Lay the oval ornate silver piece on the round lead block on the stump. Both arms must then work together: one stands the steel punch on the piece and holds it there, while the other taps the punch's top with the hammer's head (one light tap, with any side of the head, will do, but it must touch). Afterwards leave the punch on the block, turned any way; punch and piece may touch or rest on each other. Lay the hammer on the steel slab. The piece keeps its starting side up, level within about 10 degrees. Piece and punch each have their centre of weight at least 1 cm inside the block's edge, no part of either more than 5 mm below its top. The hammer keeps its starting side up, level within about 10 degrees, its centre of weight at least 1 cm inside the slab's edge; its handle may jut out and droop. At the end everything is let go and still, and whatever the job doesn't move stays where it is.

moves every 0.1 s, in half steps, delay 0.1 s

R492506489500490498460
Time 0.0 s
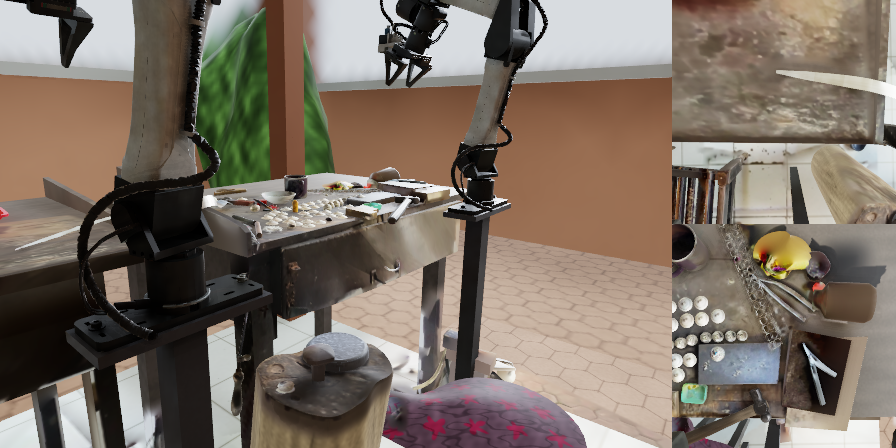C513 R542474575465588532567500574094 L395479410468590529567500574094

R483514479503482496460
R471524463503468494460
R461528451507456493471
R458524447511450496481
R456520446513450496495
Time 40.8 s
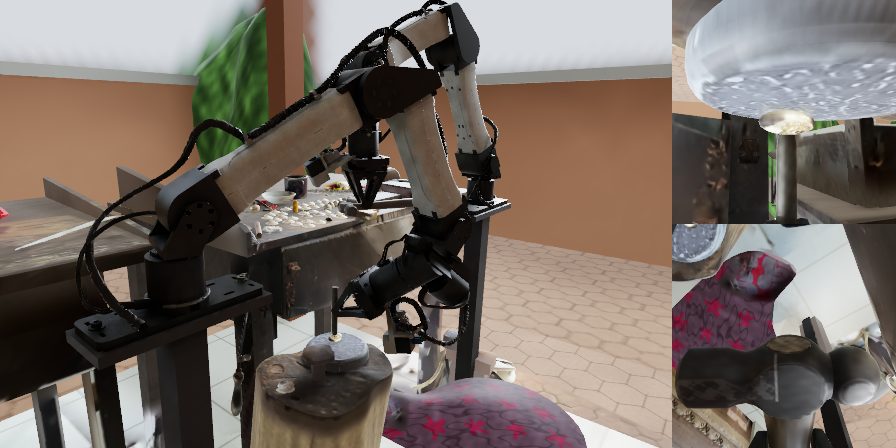C513 R512538464503600503463499593020 L497577434426559533459499409009

R442518420493440507490
R447522427495442505490
R455524438495446505490
R470518457497456504490
R480518474498464502490
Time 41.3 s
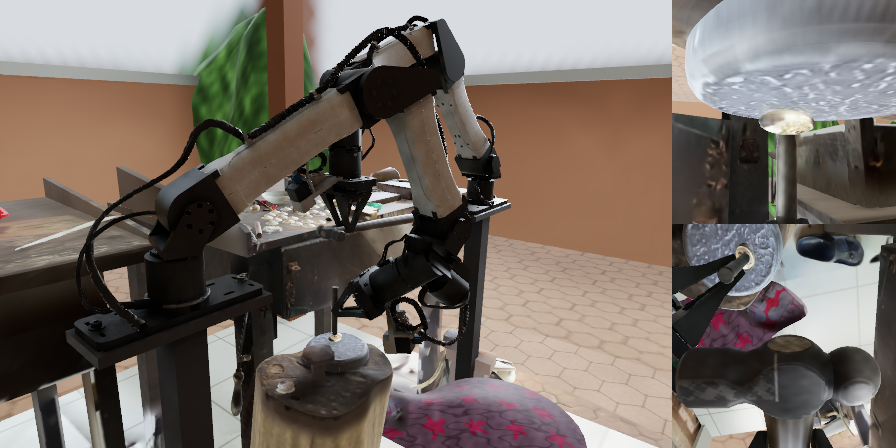C513 R503546451502600502436500576020 L497577434426559533459499409009

R481516481497470504490
R480516483497474504490
R479514480495478505490
R479510480495482507490
R477506480493484507490
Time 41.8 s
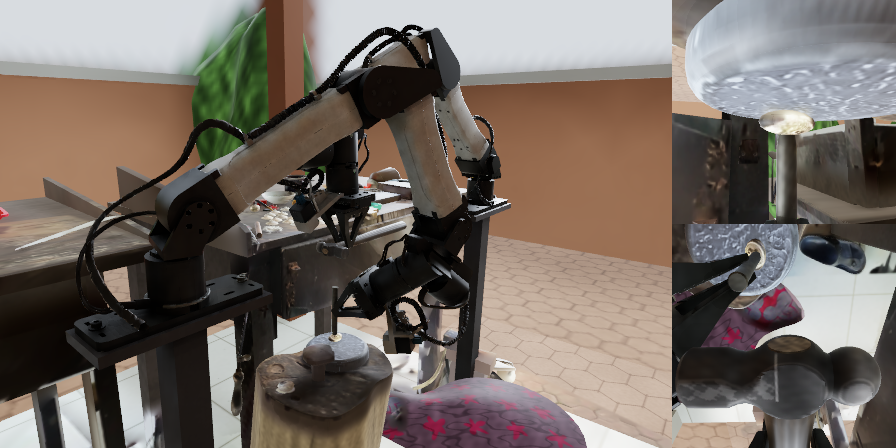C513 R503552450504600503426501567020 L497577434426559533459499409009

R479506480493486507490
R480510483495486507490
R482510483495486505490
R484506485495490505490
R486502488495492505490
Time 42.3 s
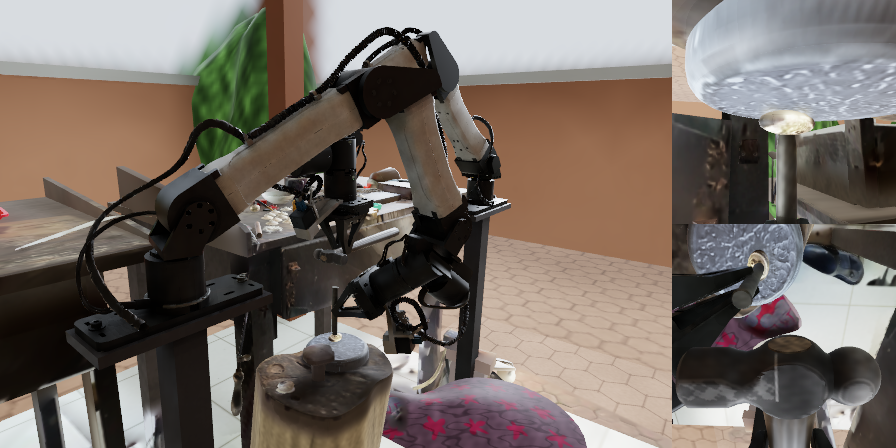C513 R501554449503600502422501563020 L497577434426559533459499409009

R486496488495494505490
R488496488495494505490
R489496490497496504490
R489496490497496504490
R491494492
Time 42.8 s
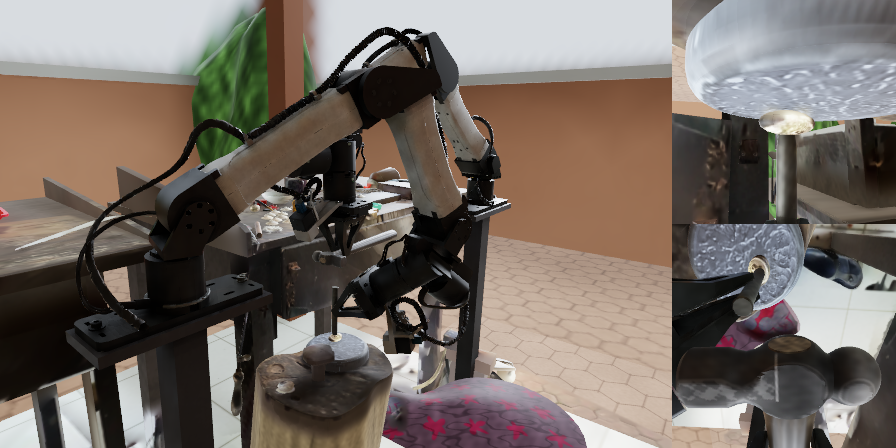C513 R501555449502600502421501562020 L497577434426559533459499409009

R491494491
R491494492
R493494495
R496498497
hold
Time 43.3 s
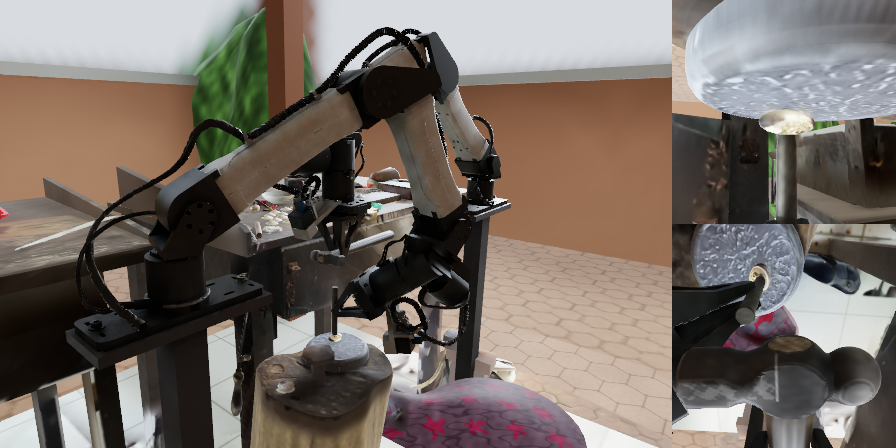C513 R500554447500600500420500561020 L497577434426559533459499409009

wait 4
R498504500
R498508500
R498514500
R496518499
R496516499
R496518499
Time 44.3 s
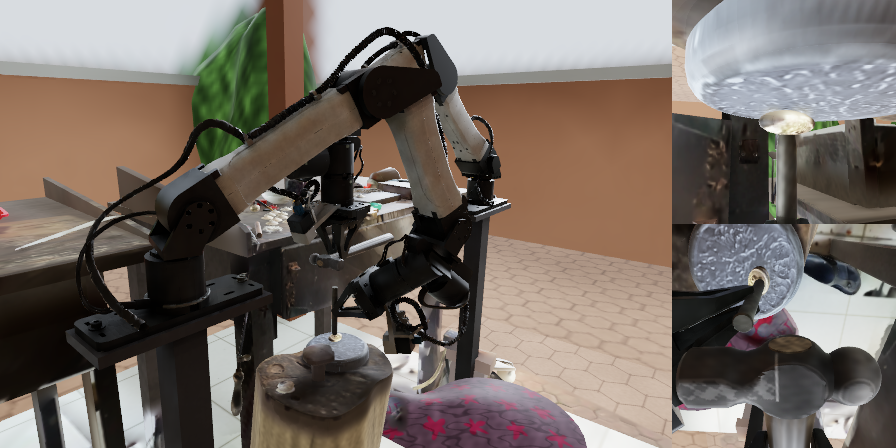C513 R499556447501600501420500561020 L497577434426559533459499409009

R496518499
R496516499
R498518502
R498520502
R500520502
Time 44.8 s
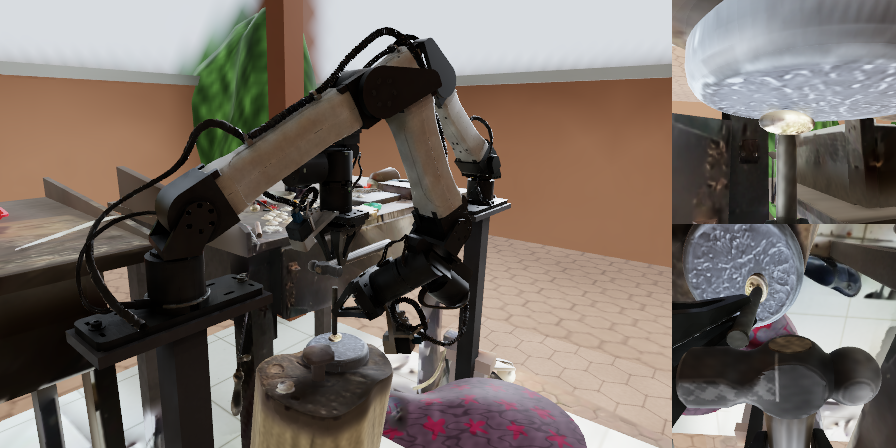C513 R499559447500600500420500561020 L497577434426559533459499409009

R501522504
R501524504
R503524507
R508526511
R514526514505500495490
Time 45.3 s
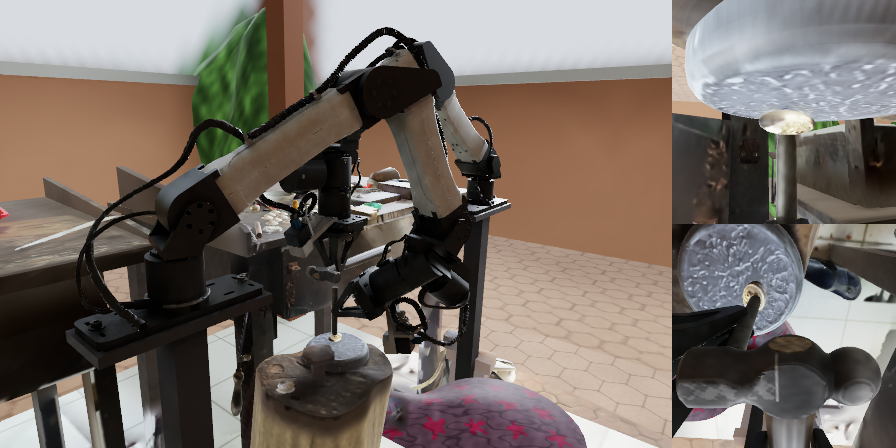C513 R498561446500600500420500561020 L497577434426559533459499409009

R518526517505500493490
R516524517505500493490
R517526519507500493490
R519526519507500493490
R521528522507500493490
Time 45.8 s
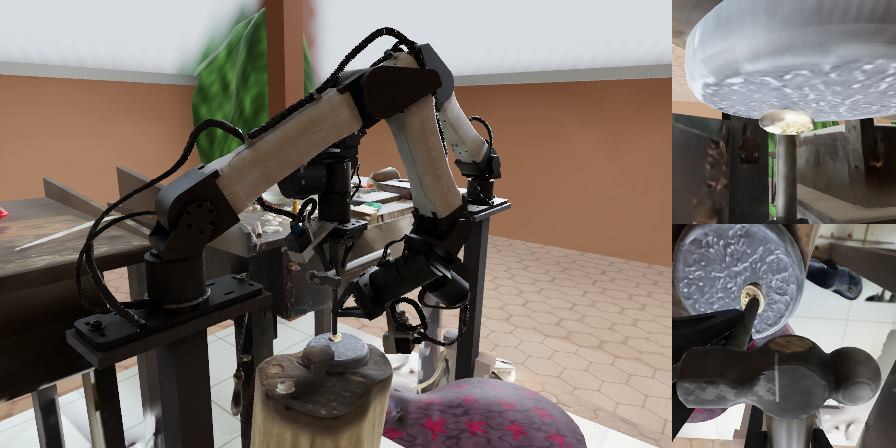C513 R498563446500600500420500561020 L497577434426559533459499409009

R521528522507500493490
R524534524508500491490
R500500500500500500490
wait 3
R502490502
R505478505
R505448505502500498490
R505418505
R505416505
R511404518500508498490
R517394531502516498490
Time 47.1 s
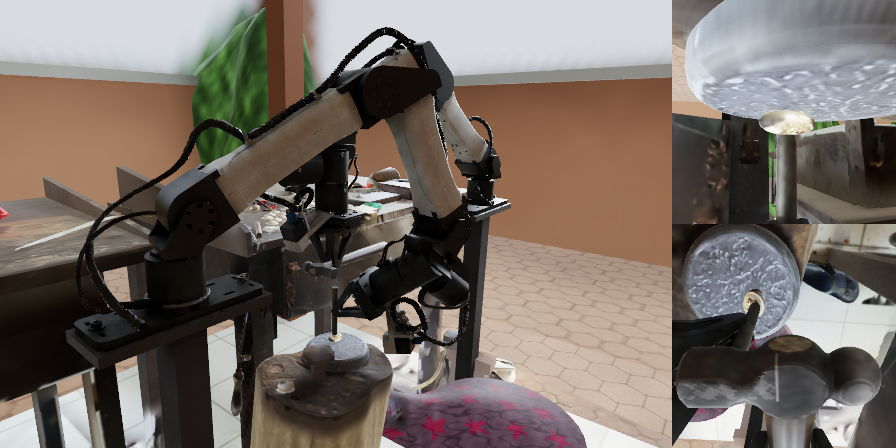C513 R497558445499600500420500561020 L497577434426559533459499409009

R518396529500516498490
R514384539500524502490 L502492500
R514382549500532502490 L502486500
R519380560500538500490 L500480500
R526388579500546498490 L500468500
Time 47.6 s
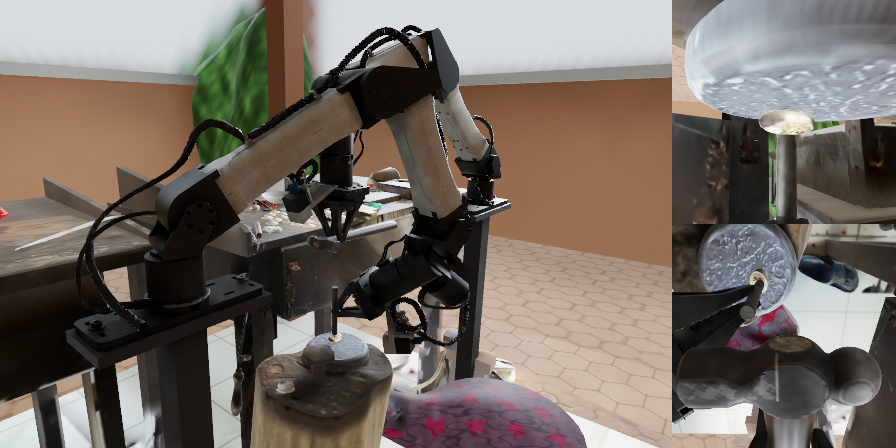C513 R499543447499600499426500568020 L497577434426559533459499409009

R533404598503552496490 L500454500
R536428593505546493490 L502452500
R540444593505548493490 L506444503
R541454596503550494490 L507434505
R539460585503544496490 L507434505
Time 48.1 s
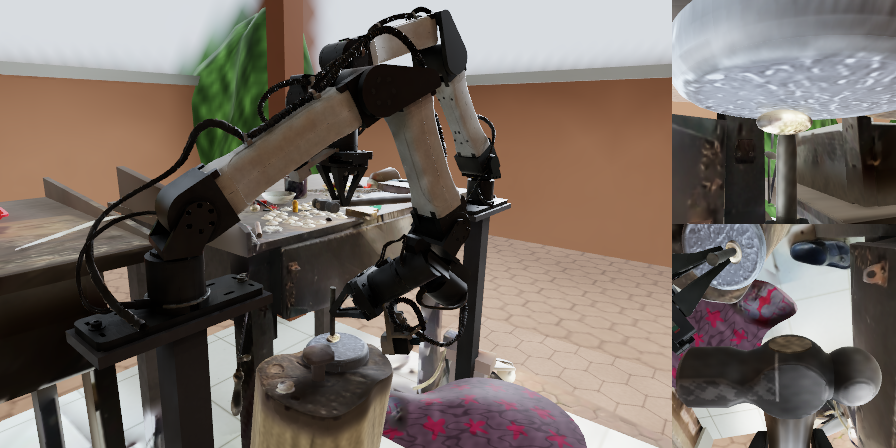C513 R504533461500600501445500584020 L497577433426560532459498409009

R531456586500546500490 L507432507
R529454586497550504490 L503434507
R528462575498542502490 L501438504
R526462577497546504490 L500442500497500495492
R526462579497548504490 L498444498496498487492
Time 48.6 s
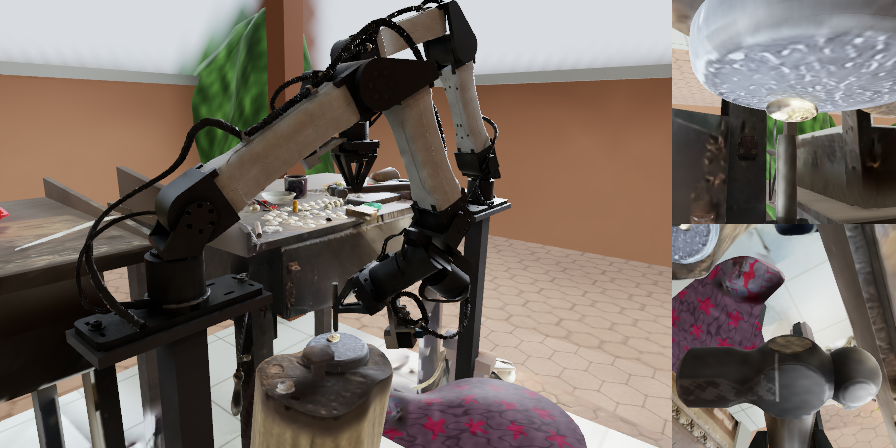C513 R508528474501600501467499594020 L497575433427561531460499408009

R529470570498542502490 L500446500496498487492
R528468575497546504490 L506454503498494473492
R533470582497550504490 L508464501496492463492
R532476568500542502490 L506466501497494469492
R529474572500546502490 L516468503496494463492
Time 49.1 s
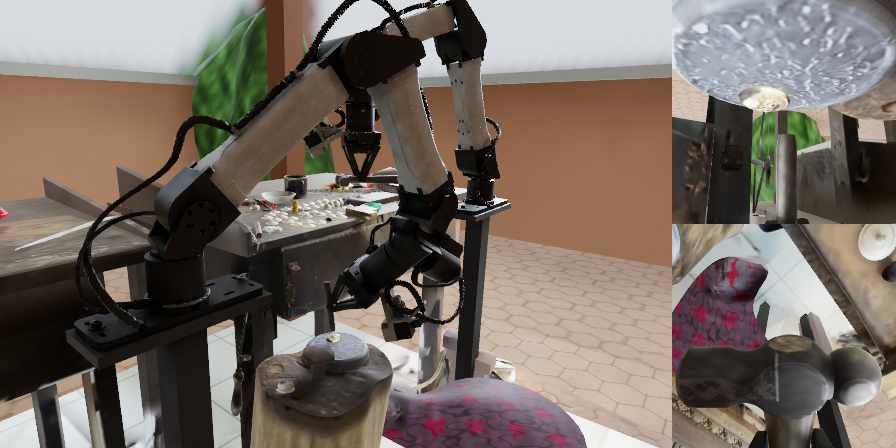C513 R512526486501600501489499599020 L495574430434571526463499407009

R530478576500550502490 L520474501497494457492
R540482591500556500490 L513476496494492450492
R539482599500562502490 L516476499494490446492
R536484591500562502490 L524480502495490442492
R537488587500560500490 L528484502495490441492
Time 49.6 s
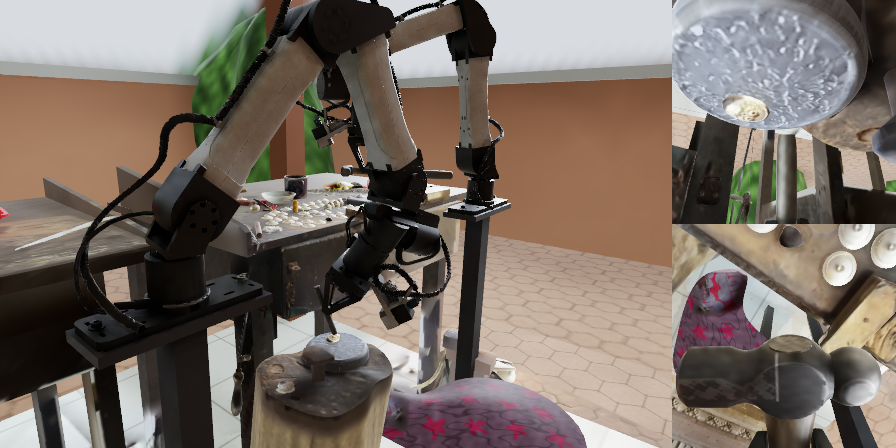C513 R516523502500600500522500598020 L494575427455588516471502404009

R537494583500560500490 L530486503495492441492
R537496583500560500490 L532486505496492439492
R538498581500560500490 L535484508496492439492
R532498578500560502490 L537484508498492437492
R532502576500560502490 L541484511498492437492
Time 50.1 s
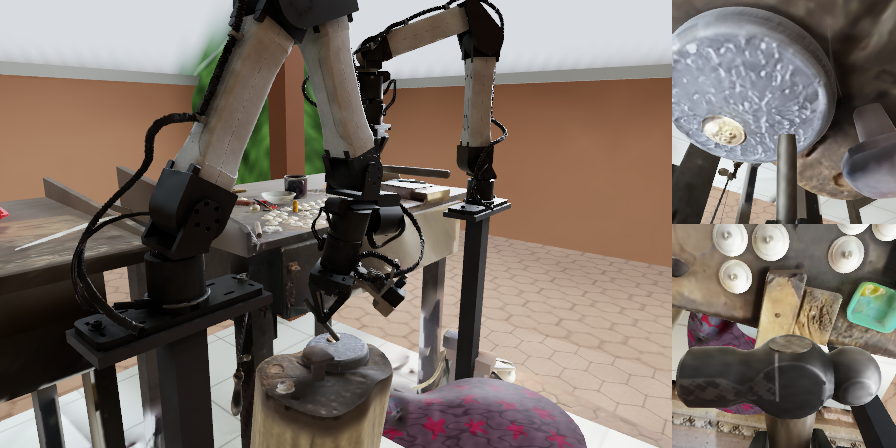C513 R520523515501600501552499586020 L493578423480598507480503402009

R531504572500560502490 L541486513498492435492
R527506569500560502490 L544486517500492435492
R525506569500560502490 L545484519501492433492
R525508569499560504490 L547484522503492434492
R526508567499560504490 L549482524503492432492
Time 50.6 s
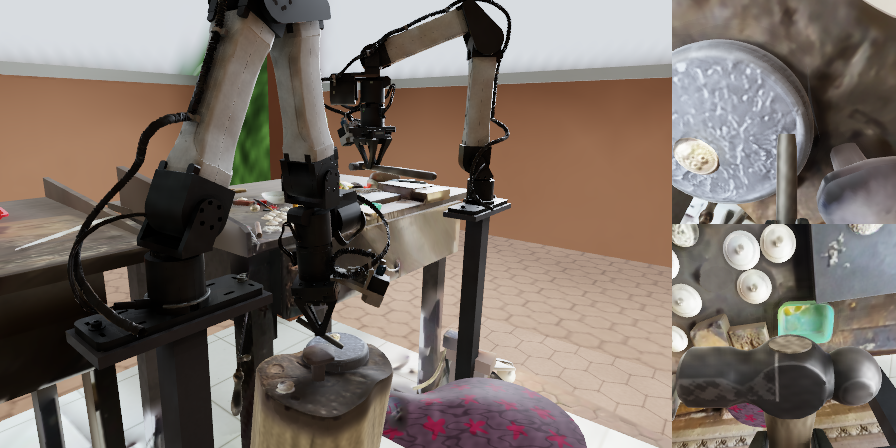C513 R523525531502600500580499559020 L493582420514599498492499400009

R526510565500560502490 L548486526503492432492
R524508565499560504490 L545492523501492433492
R526514563500560502490 L541500521500494435492
R529522561500560500490 L539498520500494435492
R527534557498558500490 L539488522504498448492
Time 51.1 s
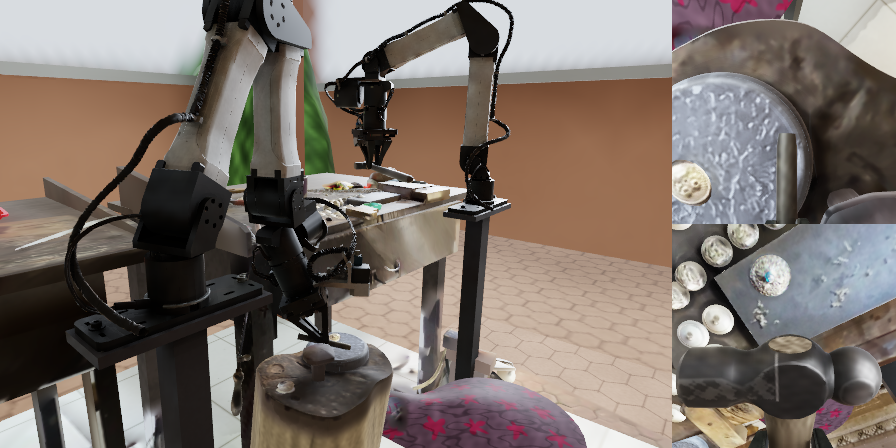C513 R524526543500600501595500531020 L495586419542590496501495400009

R526542553498556498490 L536476526508502463492
R522542540498544498490 L534468526512504474492
R520540527498536498490 L527472523509504481492
R517538521498530500490 L521476518506504487492
R520538517498528498490 L518478515506502489492
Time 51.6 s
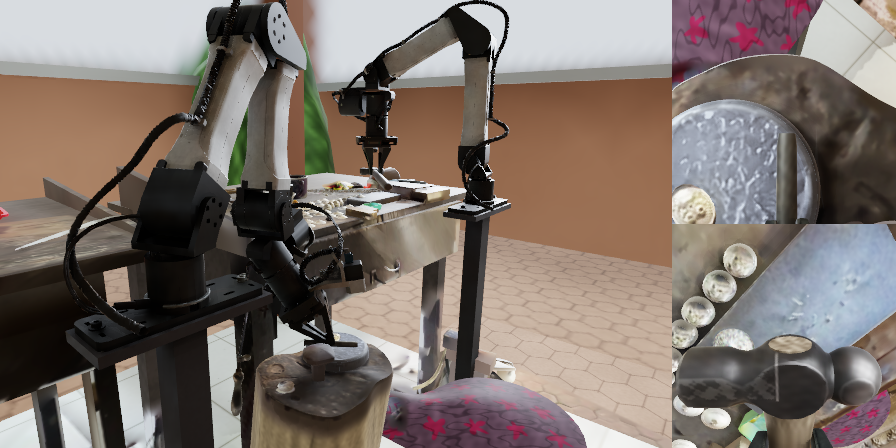C513 R526533552499600501600501504020 L498586420556583497501495400009

R520536515498524498490 L516480517506502491492
R518530511498522498490 L511482518507500493492
R518526511498520498490 L510486516507500495492
R521526509498520498490 L506488515507500497492
R523528510496518497490 L504492513
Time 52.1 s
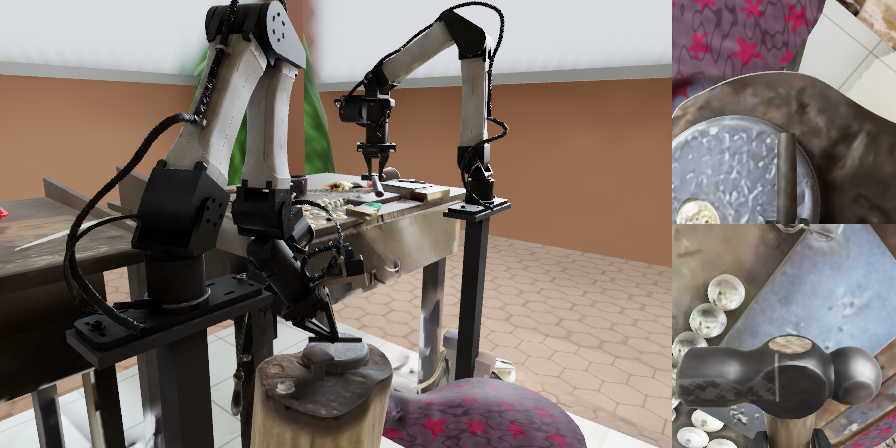C513 R526537555499600501600501495020 L500584421559581498500497400009

R523526508497518495490 L501496508
R522520503497516495490 L499500504
R520516499496512497490
R521512497496510497490
R523512498497510495490
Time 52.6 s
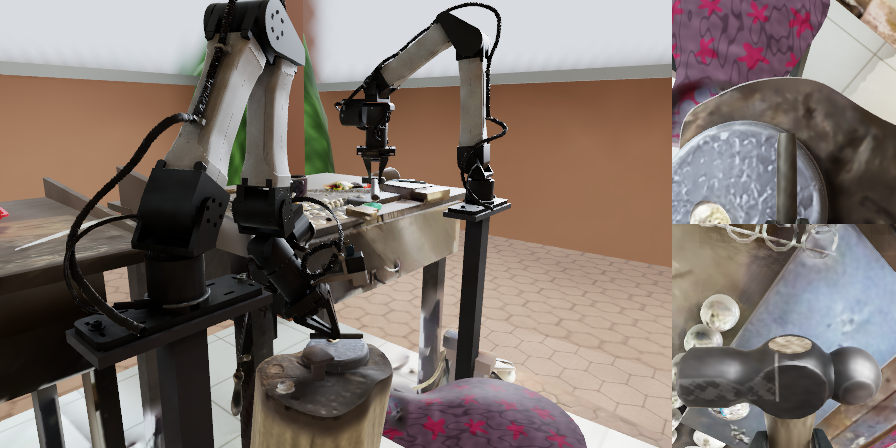C513 R526539556499600501600501492020 L500583422559580498500498400009

R523510496497510495490
R523510496497510495490
R519508497496508497490
R512502498
R504498499
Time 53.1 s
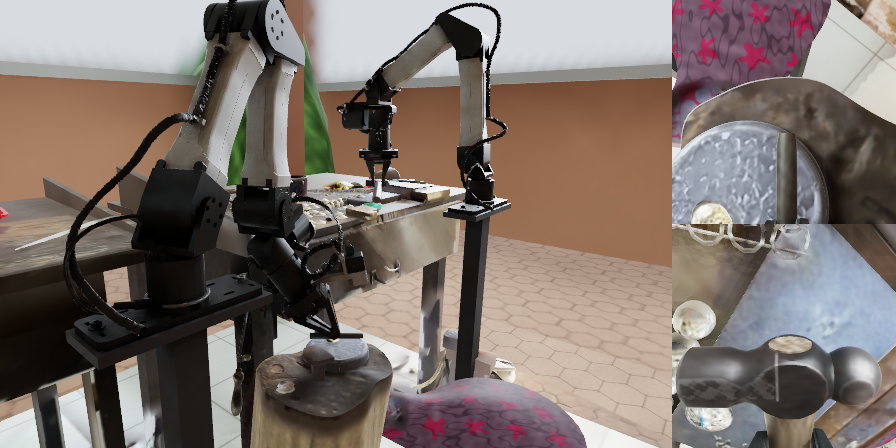C513 R529540556501600500599499488020 L500583422560580499500498400009

R500496498
R498496498
R498496498
R498496498
R498494500
R498494500
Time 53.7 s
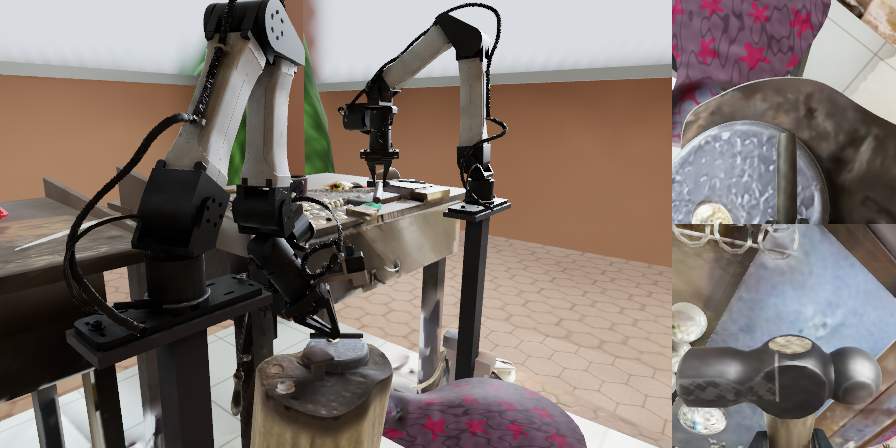C513 R529541556501600499599499487020 L500583422560580499500498400009

R498496500
hold
hold
hold
R500508500 L501510506
R500514500 L505520509
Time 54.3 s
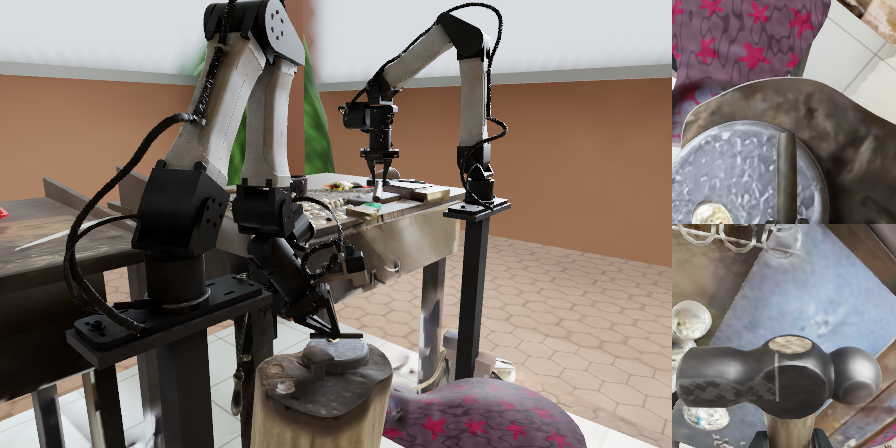C513 R529540556500600500599500487020 L500583423560580499500498400009

R500518500 L504526511
R498518502 L502532500
R498520502 L497532491493500503492
R498524502 L498532489
R498526502 L498530489
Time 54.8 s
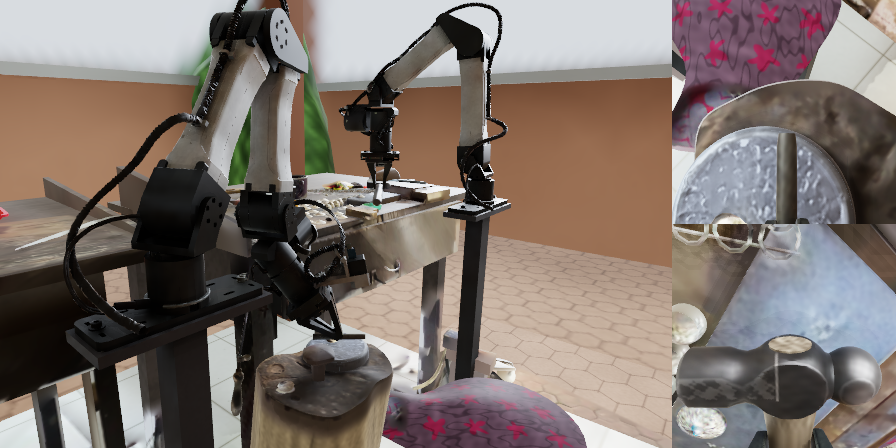C513 R529542556499600500599501487020 L501586426560580500500500400009

R498524502 L498528488
R498524502 L498526488
R500524500 L498522489
R500522500 L498520489
R502520500 L496516487
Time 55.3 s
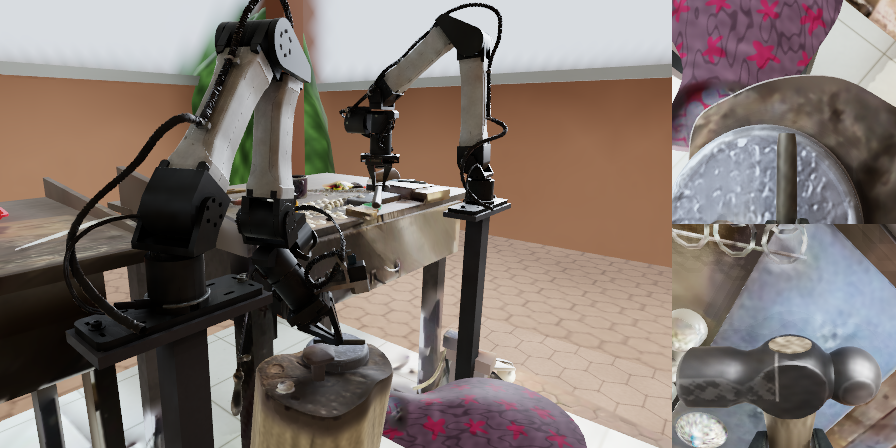C513 R529543556498600501599502487020 L501588426560580500500500400009

R500518500 L496516487
R502518498 L496516485
R502518498497498493490 L496516485
R502516498 L496514487
R500508500 L497508491
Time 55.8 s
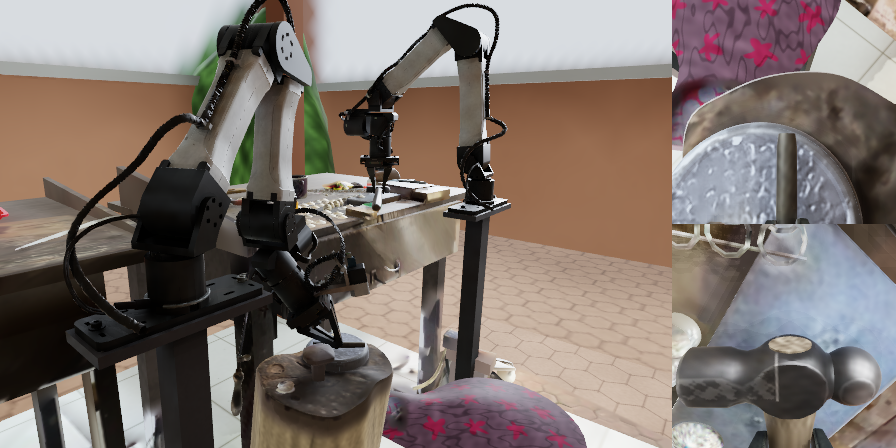C513 R529545556500600499599500487020 L501590425560580499500498400009

L499504496
hold
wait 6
R499502504
R499502504502500500524 L498500498500500500514
R499502504502500500524 L498500498500500500514
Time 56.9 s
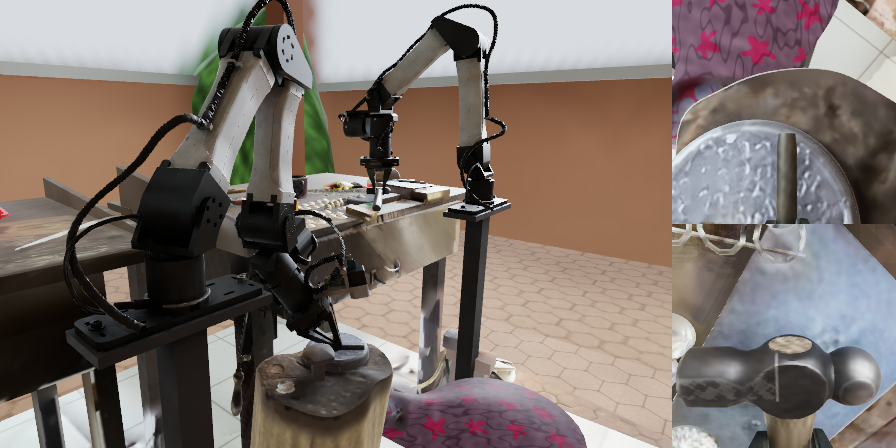C513 R529545556500600499599500487023 L501590425560580499500498400010

R500502502502500498519 L498500498500500500511
hold
R504496501
R504496503 L501500496
R502496500
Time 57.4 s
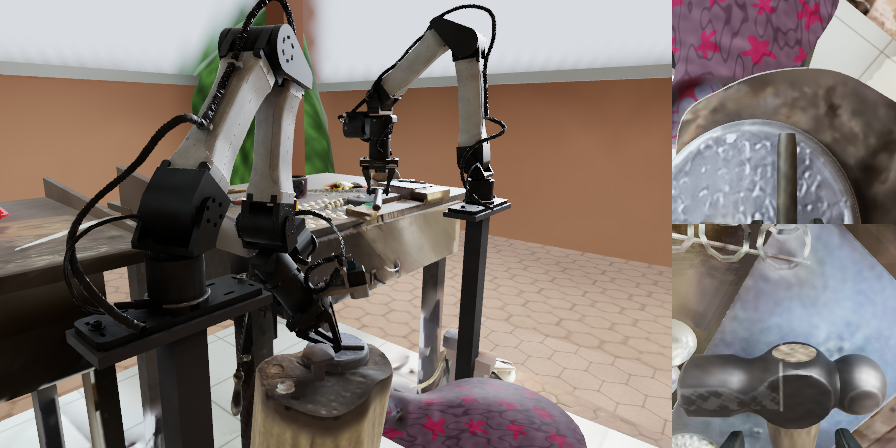C513 R529546556500600500599500487042 L501590425559580499500498400021

hold
R505492497 L501488506
R509486495 L504478513504500499500
R509466495 L503458509
R507444495 L505438507504500499500
R502402498 L502406502500500500500
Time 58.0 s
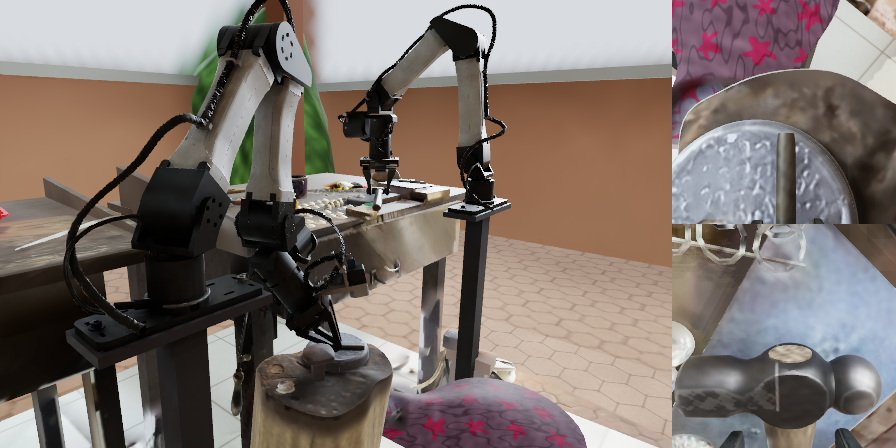C513 R529545556501600500599499487042 L501587425560580500500500400021

R498370500 L499388496
R507398495 L496416489491500503500
R523442485495500495500 L493458479487500504500
R534482477492500489500 L491494470483500505500
R527492482493500491500 L494500477487500504500
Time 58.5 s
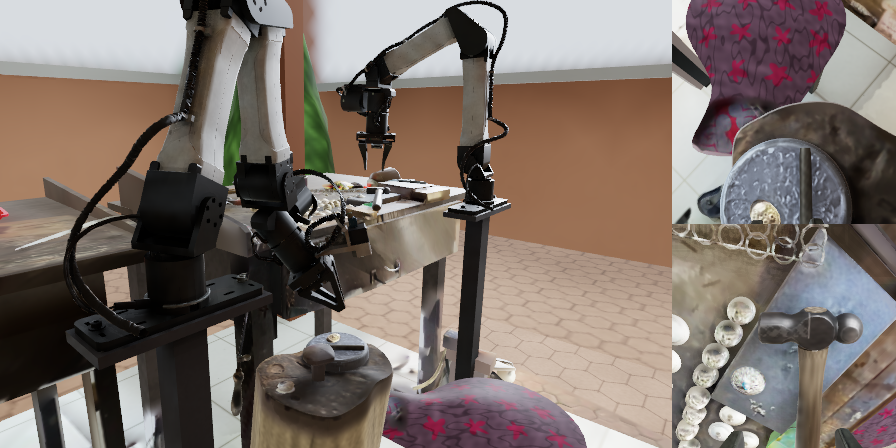C513 R526530558498600502599502487042 L502573427560580502500502400021

R519492485495500495500 L496496485491500503500
R514492488 L498496489494500501500
R511492492 L497494493
R507492493 L500492500
R503494496 L504492503
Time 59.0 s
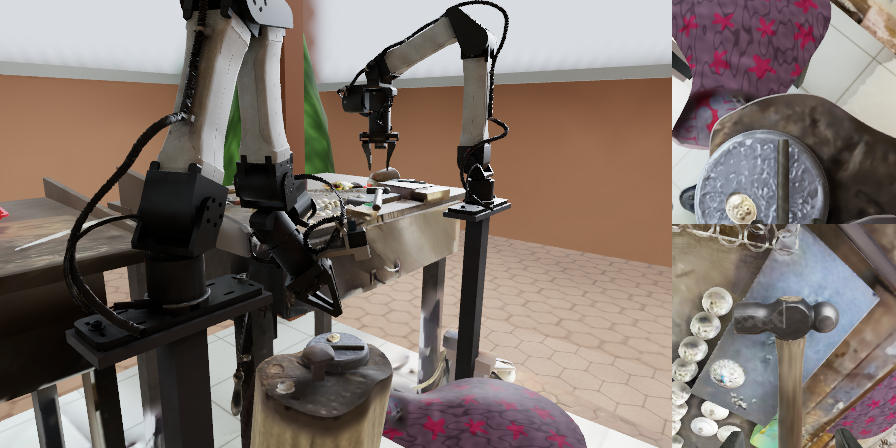C513 R529529556501600500599499487042 L501574424559581498500497400021

R501496496 L503492505
L503492507
L503496505
L504498503
hold
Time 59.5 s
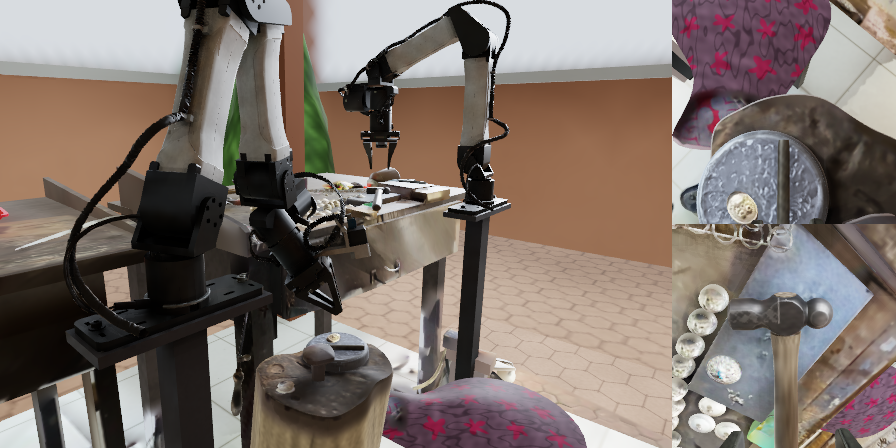C513 R529528556501600500599499487042 L501573425559581499500498400021

hold
hold
hold
hold
hold
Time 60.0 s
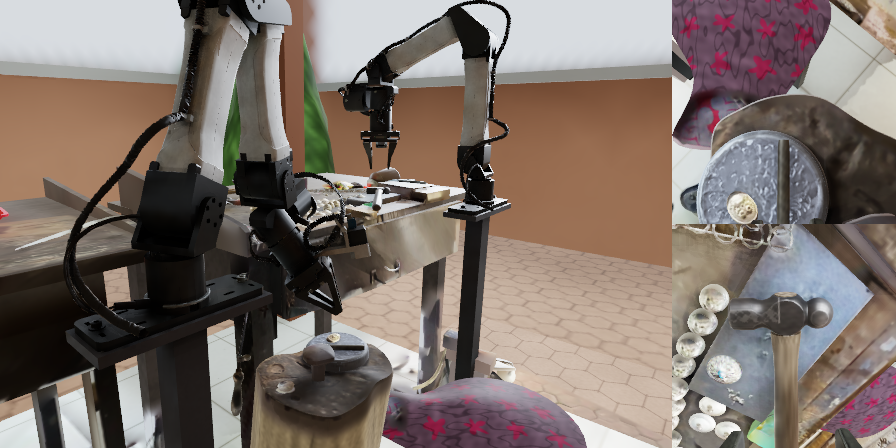C513 R529528556501600500599499487042 L501573425559581499500498400021

hold
hold
hold
hold
hold
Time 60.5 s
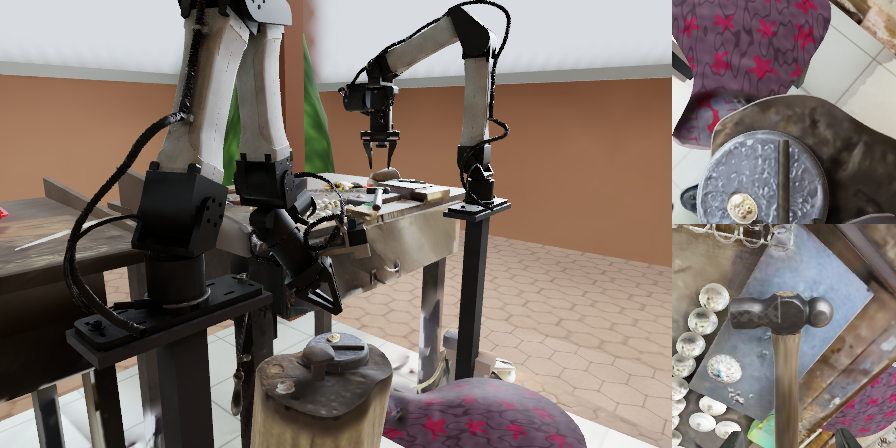C513 R529528556501600500599499487042 L501573425559580499500498400021

done
